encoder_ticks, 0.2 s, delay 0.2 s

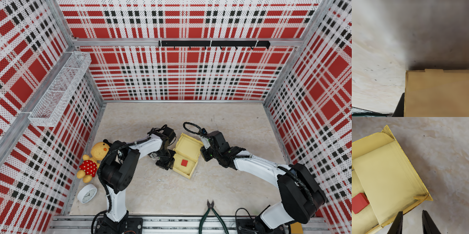R joints 35 91 52 -11 5 0, 341 -86 98, 57 30 -77, 52 -86 5, 26. L joints -30 111 71 -50 19 -91, 266 89 29, -17 -28 -94, 88 -48 -1, 2. Camera -96 57 911, 62 1 -78, 1 -100 0
2441,3089,2639,1922,2101,2052,26,1706,3307,2854,1476,2268,1014,2

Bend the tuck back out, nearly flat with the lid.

2360,3099,2625,2030,1925,1812,26,1706,3307,2854,1476,2268,1014,0
